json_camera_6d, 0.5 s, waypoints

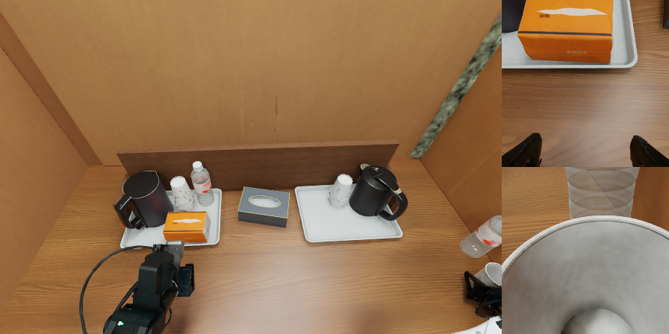R 715 343 739, 19 -43 88, 98 17 -13, 87. L -195 276 662, -1 -3 100, 100 -4 0, 54. Camera 820, -2 -69 -73
{"right": {"position": [0.715, 0.343, 0.739], "rotation": [0.089, -0.886, -0.456, 0.977, 0.166, -0.132], "gripper": 0.087}, "left": {"position": [-0.195, 0.276, 0.662], "rotation": [-0.036, -0.999, -0.033, 0.999, -0.036, 0.005], "gripper": 0.054}}

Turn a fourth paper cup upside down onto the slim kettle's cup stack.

{"right": {"position": [0.724, 0.342, 0.733], "rotation": [0.082, -0.893, -0.443, 0.971, 0.172, -0.168], "gripper": 0.053}, "left": {"position": [-0.195, 0.276, 0.662], "rotation": [-0.035, -0.999, -0.033, 0.999, -0.035, 0.004], "gripper": 0.054}}
